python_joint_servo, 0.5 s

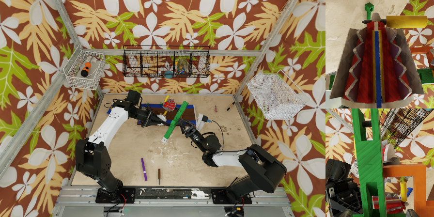R joints 38 88 25 79 -4 53, 317 -40 248, 72 65 26, 57 -32 -76, 52. L joints -15 94 85 -56 56 -59, 315 78 244, 1 -86 -51, 51 -43 74, 13. Camera -109 64 874, 63 0 -78, 0 -100 1
right.servo_j([0.661, 1.535, 0.438, 1.386, -0.067, 0.924])
right.gripper.move(0.052)
left.servo_j([-0.253, 1.636, 1.480, -0.984, 0.979, -1.023])
left.gripper.move(0.013)

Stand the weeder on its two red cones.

right.servo_j([0.675, 1.526, 0.534, 1.257, -0.041, 0.810])
left.gripper.move(0.000)
